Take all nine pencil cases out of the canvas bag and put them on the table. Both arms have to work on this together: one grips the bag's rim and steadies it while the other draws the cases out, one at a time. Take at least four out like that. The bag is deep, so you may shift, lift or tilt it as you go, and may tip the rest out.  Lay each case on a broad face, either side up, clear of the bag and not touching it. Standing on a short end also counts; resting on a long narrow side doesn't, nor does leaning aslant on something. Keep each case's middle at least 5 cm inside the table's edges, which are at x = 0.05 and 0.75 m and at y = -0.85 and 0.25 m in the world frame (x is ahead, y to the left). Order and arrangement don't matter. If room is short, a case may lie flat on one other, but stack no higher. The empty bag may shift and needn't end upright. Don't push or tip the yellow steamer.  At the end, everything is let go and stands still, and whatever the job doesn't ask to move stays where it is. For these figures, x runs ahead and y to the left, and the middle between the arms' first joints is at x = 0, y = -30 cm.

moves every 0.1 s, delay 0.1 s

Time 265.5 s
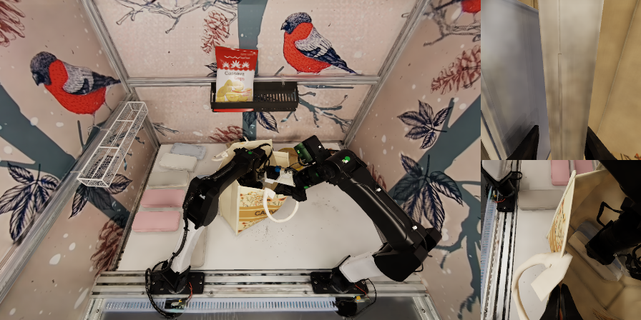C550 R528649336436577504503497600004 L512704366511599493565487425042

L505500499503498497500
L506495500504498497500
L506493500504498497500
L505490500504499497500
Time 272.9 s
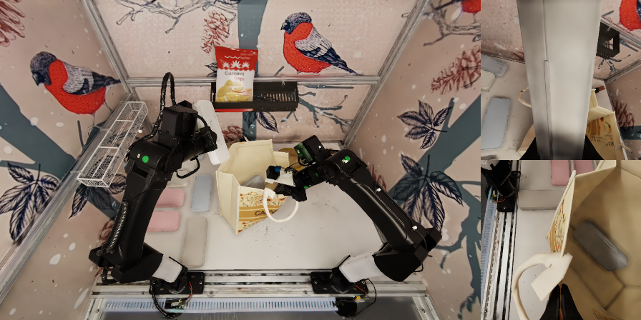C550 R528649336436577504503497600004 L476608364529551581590456495027

L468500502499491490500
L476503503498493492500
L477509499497494491500
L477515499496494490500
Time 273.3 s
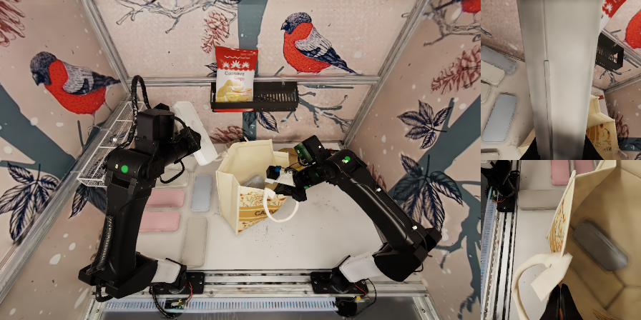C550 R528649336436577504503497600004 L464606361525549584586449505027

L472523497494493489500
L480516501496495491500
L485519501496496490500
L487526502495496489500
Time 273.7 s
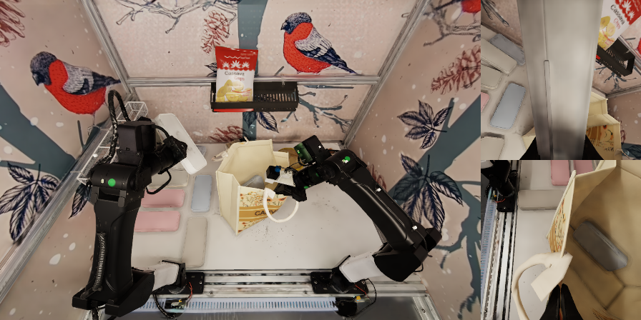C550 R528649336436577504503497600004 L455611356521552583581443516027

L483534501493494488500
L487523505496495490500
L489521506497496489500
L488526505496496488500
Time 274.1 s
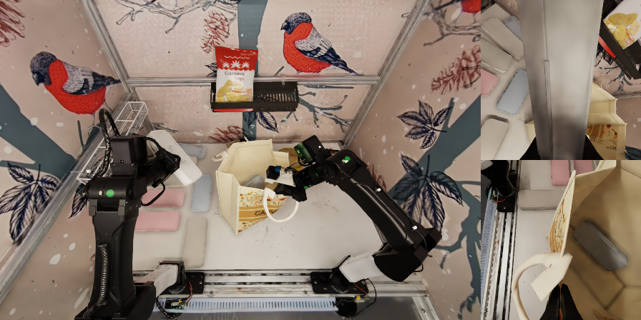C550 R528649336436577504503497600004 L448621351520558579573437528027

L483534503494494487500
L483534502494493487500
L484533501494494487500
L484533500494494487500
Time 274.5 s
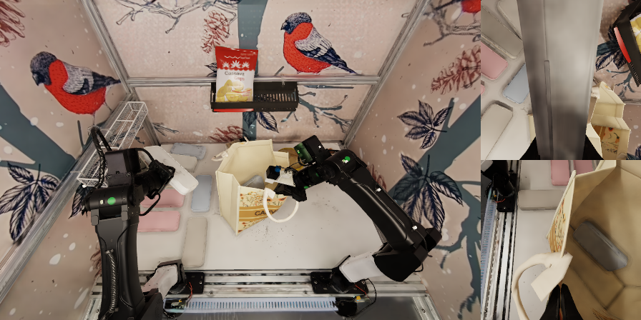C550 R528649336436577504503497600004 L442632346519564575562433541027

L483534498493494487500
L483536495493494487500
L482537492493494488500
L488528496495498491500
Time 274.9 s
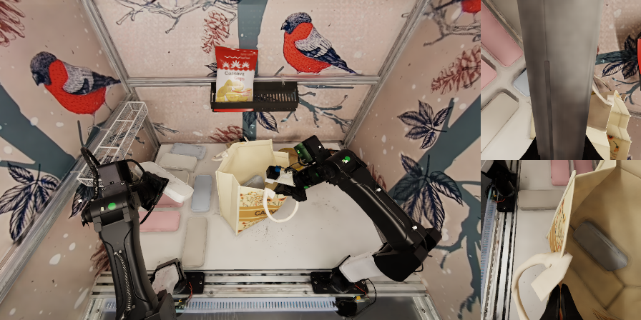C550 R528649336436577504503497600004 L435643342518568571547431554027

L488526493496498492500
L486528490497498493500
L482534485496495492500
L479535483496495492500
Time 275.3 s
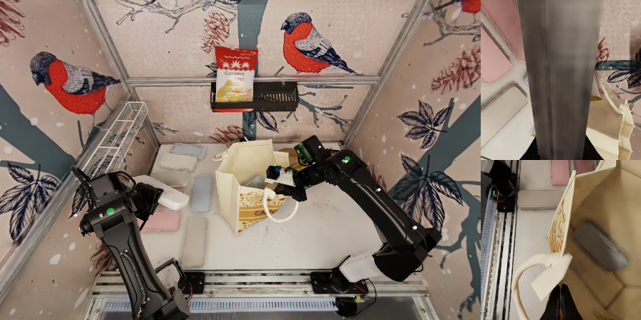C550 R528649336436577504503497600004 L431649337517570569538431561027

L478532484498496492500
L481527489499499494500
L481528490500499494500
L479529491501499494500
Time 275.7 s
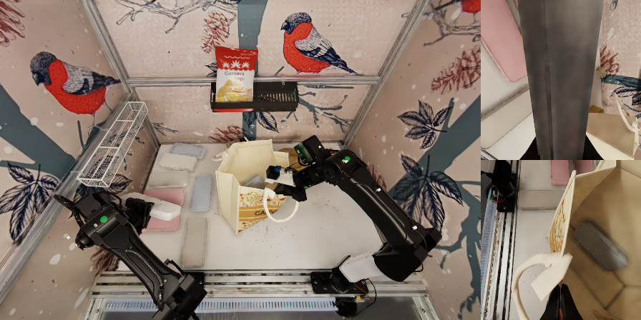C550 R528649336436577504503497600004 L422660329511573567524433570027

L478529492501498494500
L478532491502497495500
L479534491503496496500
L476538490504494497500
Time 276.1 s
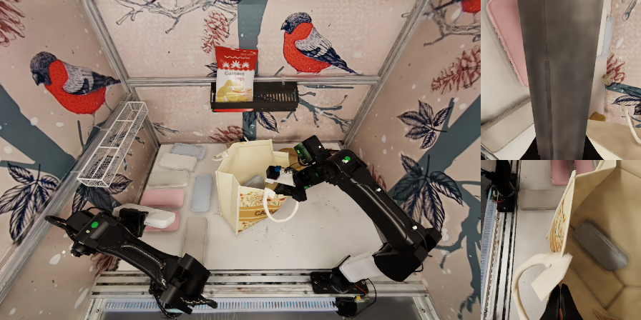C550 R528649336436577504503497600004 L415668324509575566515434573027

L480529495505496498500
L481530497505496500500
L483533496506495501500
L482541493506492501500
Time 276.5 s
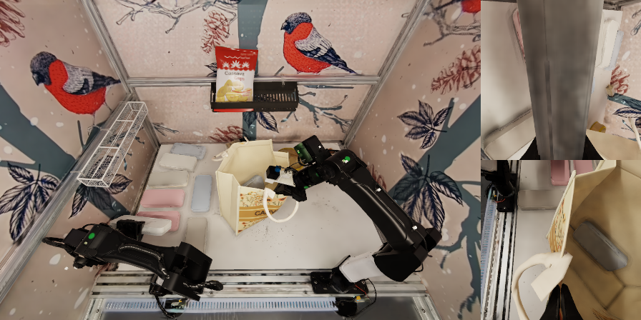C550 R528649336436577504503497600004 L410678320505575566507434575027

L485532495506494502500
L488531498506495504500
L491532499507496505500
L495535499506495504500
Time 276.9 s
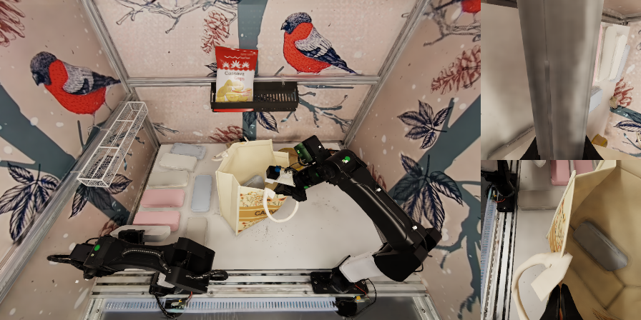C550 R528649336436577504503497600004 L407690316498574567501433575027

L495525500506497503500
L494519503506498503500
L494517504506499502500
L497520504505500501500
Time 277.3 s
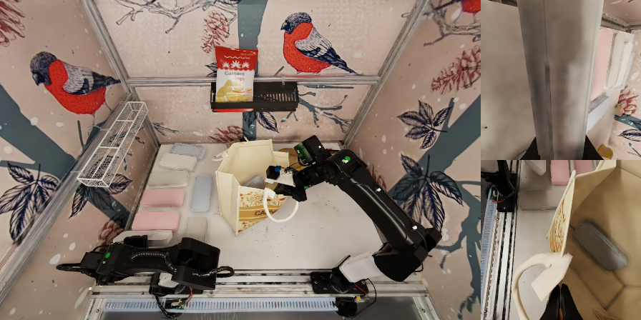C550 R528649336436577504503497600004 L407698315492574567500432574027

L498518504505500500500
L497514504505500500500
L497512504505500500500
L498512504505500499500
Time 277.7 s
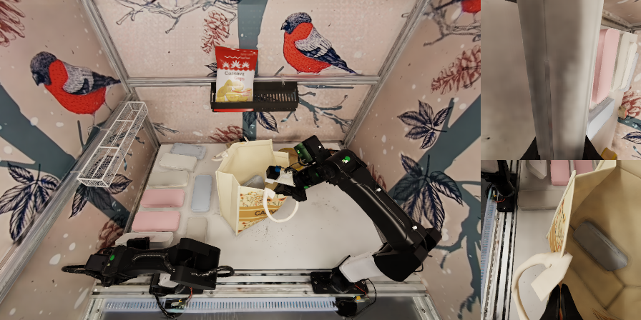C550 R528649336436577504503497600004 L407702315491573567500432574027

L499513504505500498500
L500514505505500497500
L500511505505500498500
L500508505505500498500
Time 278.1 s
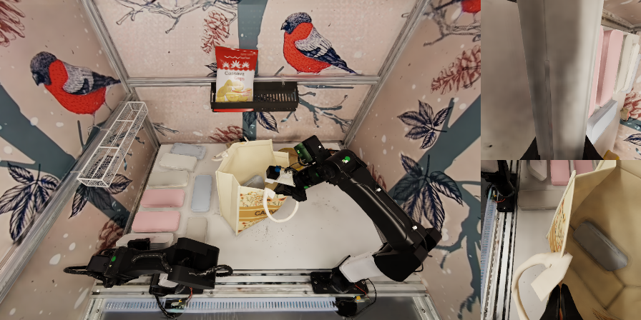C550 R528649336436577504503497600004 L406705315490573567501432574027

L500505505505500498500
L501504505505500497500
L502504505505501497500
L503505505505501496500
